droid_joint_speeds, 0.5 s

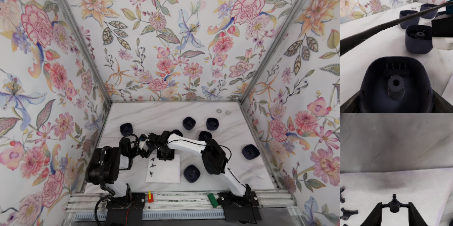R joints 61 135 114 -70 1 64, 223 90 38, 0 -2 -100, -7 -100 2, 36. L joints 2 94 15 47 45 23, 315 197 63, 63 -68 -37, -73 -68 1, 83. Camera -126 75 910, 64 -1 -77, -2 -100 0

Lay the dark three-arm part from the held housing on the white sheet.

[0.00, -0.01, -0.07, 0.04, 0.00, 0.02, 0.73, -0.01, -0.02, 0.01, -0.02, -0.01, 0.01, 0.25]
